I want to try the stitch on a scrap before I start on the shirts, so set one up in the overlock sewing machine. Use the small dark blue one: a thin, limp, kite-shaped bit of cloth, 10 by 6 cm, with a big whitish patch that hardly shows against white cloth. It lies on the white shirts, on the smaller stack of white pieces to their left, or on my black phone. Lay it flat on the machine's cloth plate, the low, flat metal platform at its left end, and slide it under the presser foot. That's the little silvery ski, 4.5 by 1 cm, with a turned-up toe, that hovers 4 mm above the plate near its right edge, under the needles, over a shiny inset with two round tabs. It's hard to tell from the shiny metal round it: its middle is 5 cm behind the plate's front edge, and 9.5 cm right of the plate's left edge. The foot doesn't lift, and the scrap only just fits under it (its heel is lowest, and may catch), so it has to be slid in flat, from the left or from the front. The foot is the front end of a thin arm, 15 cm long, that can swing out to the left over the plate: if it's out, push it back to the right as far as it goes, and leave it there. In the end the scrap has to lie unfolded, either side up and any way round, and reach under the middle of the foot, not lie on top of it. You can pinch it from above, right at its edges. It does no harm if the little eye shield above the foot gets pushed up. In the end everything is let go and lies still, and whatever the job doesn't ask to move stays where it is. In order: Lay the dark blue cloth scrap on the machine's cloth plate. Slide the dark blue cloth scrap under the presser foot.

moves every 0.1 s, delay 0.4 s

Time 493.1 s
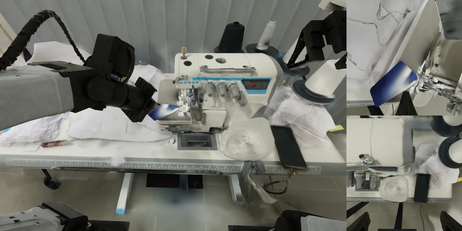C549 R569543320500588547600500499093 L487583334547572551557431544000

hold
L500502501
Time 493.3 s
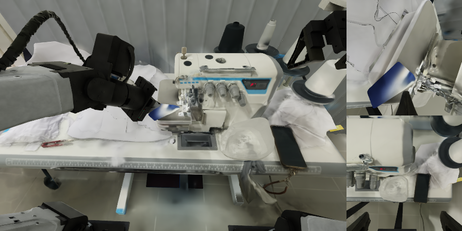C549 R569543320500588547600500499093 L487582334548571551557430544000

L500505502498501501500
L501507503
L502509504497501502500
L502511503496501502500
L502511503496501502500
L501507503497501501500
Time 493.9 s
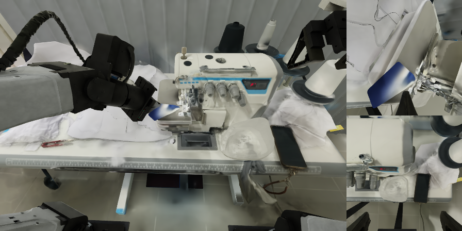C549 R569543320500588547600500499093 L487582334548571551557430544000

L501506503
L502507503497501501500
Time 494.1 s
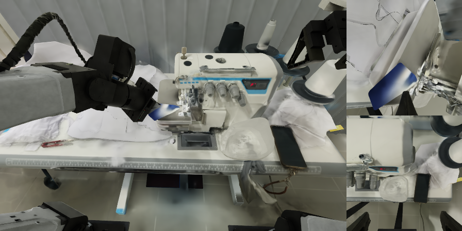C549 R569543320500588547600500499093 L487584334547572550557431545000

L502508503497501502500
L502509503497501502500
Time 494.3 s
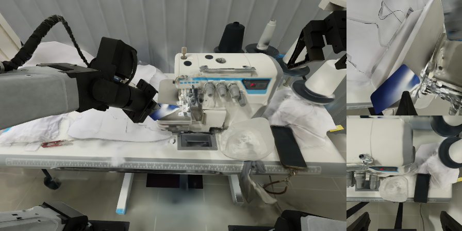C549 R569543320500588547600500499093 L487585334547574549558433546000

L502508503497501502500
L501508503497501502500
